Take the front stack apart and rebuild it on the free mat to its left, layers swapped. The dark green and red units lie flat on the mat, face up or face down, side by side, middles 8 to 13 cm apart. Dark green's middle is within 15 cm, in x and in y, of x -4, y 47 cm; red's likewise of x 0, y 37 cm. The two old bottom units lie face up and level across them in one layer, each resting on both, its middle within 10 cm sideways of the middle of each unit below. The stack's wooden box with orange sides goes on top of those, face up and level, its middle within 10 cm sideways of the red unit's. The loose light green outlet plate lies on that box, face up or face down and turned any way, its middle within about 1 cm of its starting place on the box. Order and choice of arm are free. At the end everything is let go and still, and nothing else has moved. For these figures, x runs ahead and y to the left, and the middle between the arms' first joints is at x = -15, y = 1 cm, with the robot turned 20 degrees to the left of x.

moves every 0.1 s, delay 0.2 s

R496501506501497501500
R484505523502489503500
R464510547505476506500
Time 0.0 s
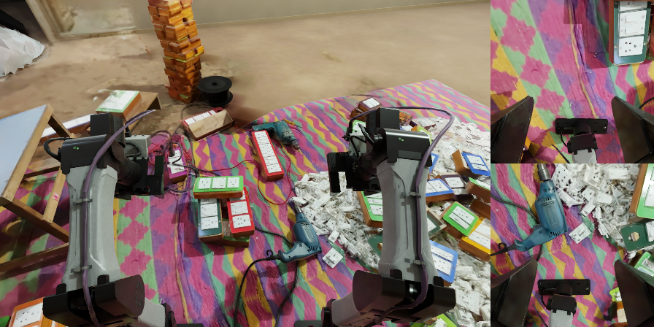C547 R567633347499589546600500500087 L429633346501588548600498502087

R437517571508461511500
R411520586513449515500
R388520589519440519500
R414507563518455516500
R401507555521452519500
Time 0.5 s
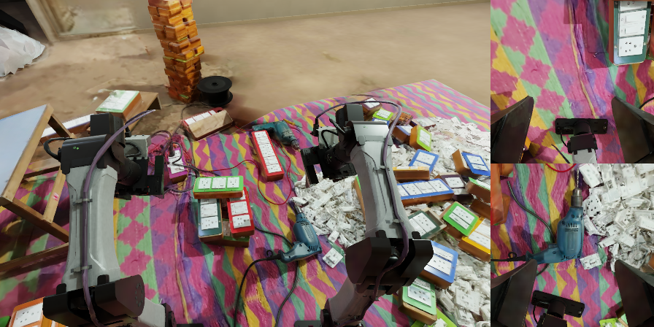C547 R549643368475587542593510536087 L429633346501588548600498502087

R385508546523448522500
R363517542526441526500
R393515525519454521500
R401514511518457522500
R411505504519461523500
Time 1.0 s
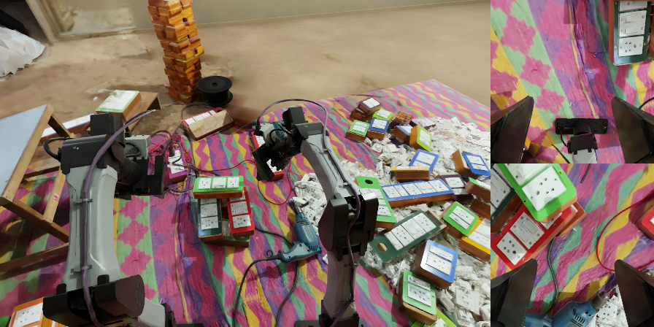C547 R507657387434571525550516585087 L429633346501588548600498502087

R414503501519463523500
R428504494514470519500
R455497493509480514500
R479487499507489511500
R491484503506494508500
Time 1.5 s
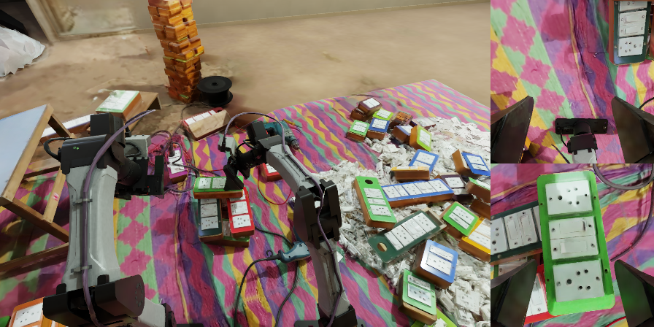C547 R478667388417555504511509599087 L429633346501588548600498502087

R494486503504495507500
R496488502503496506500
R496489501503496505500
R496490501502497505500
R497490501502497505500
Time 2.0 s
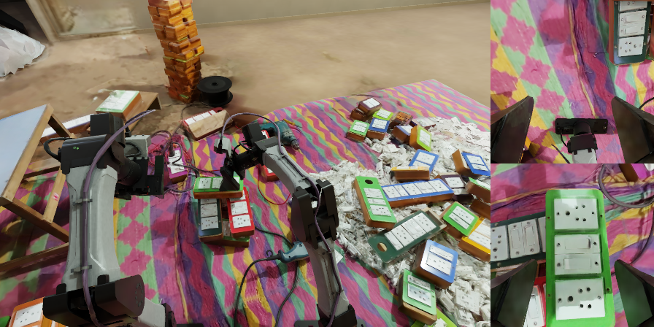C547 R473666387414551500503505600087 L429633346501588548600498502087

R497490501502497505500
R497491500501497504500
R497491500501497504500
R497491500501497504500
R497491500501497504500
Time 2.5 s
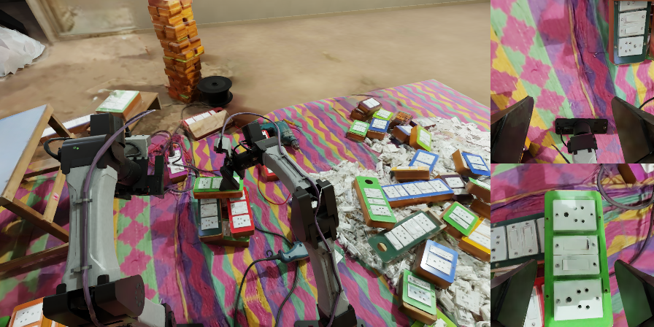C547 R473666388414550501503504600087 L429633346501588548600498502087

R497491500501497504500
R497491500501497504500
R498493500500497504500
R499497499499498502500
R501502499
R502505499
R502506499
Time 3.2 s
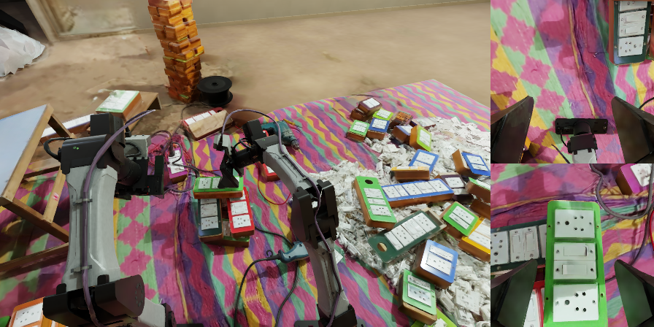C547 R472662388412547500500501600087 L429633346501588548600498502087

R502506499
R502506499
R502505499
R502505499
R502505499
R503505499
R502508499
R501511500497500499500
R501512500497500499500
R500515500496500499500
R500515500497500498500
R500513500497500499500
R500511500
R500509499
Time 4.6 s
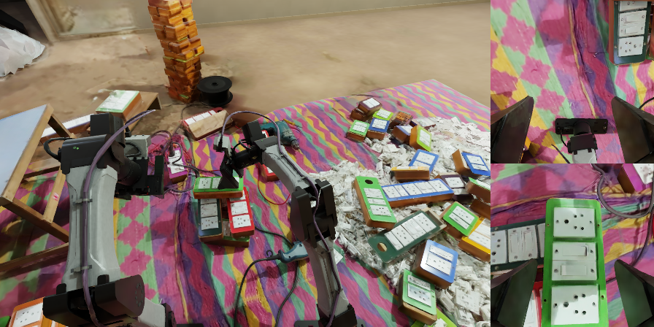C547 R471664388412547499500503600087 L429633346501588548600498502087

R501508499
R501508499
R501508499
R501508499
R500508499
R500508499
R501508499
R501508499
R501508499
R501507499
R501507499
R500515500496500498500
R500523501495500498500
R500529501494500497500
R500528501494500497500
R500520500496500498500
